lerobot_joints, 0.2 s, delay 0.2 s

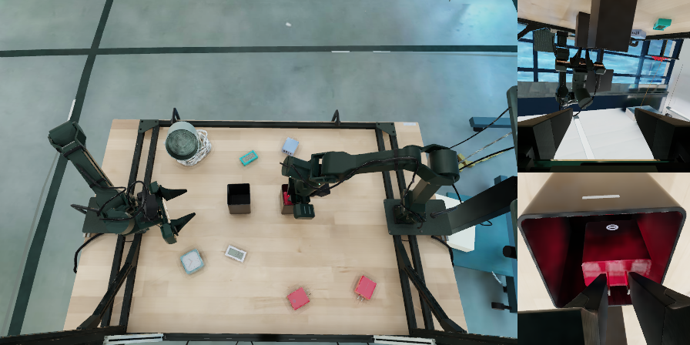R joints -6 100 68 -37 -5 169, 40 -68 104, -3 37 -93, -100 -8 0, 15. L joints -51 30 0 17 -75 -21, -10 243 181, 40 -92 -6, 91 40 -14, 80. Camera -302 38 1056, 41 -1 -91, 0 -100 1
{"right_j1.pos": -6.1, "right_j2.pos": 100.3, "right_j3.pos": 68.2, "right_j4.pos": -36.7, "right_j5.pos": -4.8, "right_j6.pos": 168.5, "right_grip.pos": 19, "left_j1.pos": -51.1, "left_j2.pos": 30.3, "left_j3.pos": 0.0, "left_j4.pos": 16.7, "left_j5.pos": -75.3, "left_j6.pos": -20.9, "left_grip.pos": 100}

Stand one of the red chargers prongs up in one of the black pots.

{"right_j1.pos": -5.9, "right_j2.pos": 101.6, "right_j3.pos": 66.0, "right_j4.pos": -33.2, "right_j5.pos": -4.5, "right_j6.pos": 169.0, "right_grip.pos": 0, "left_j1.pos": -51.1, "left_j2.pos": 30.3, "left_j3.pos": 0.0, "left_j4.pos": 16.7, "left_j5.pos": -75.3, "left_j6.pos": -20.9, "left_grip.pos": 100}
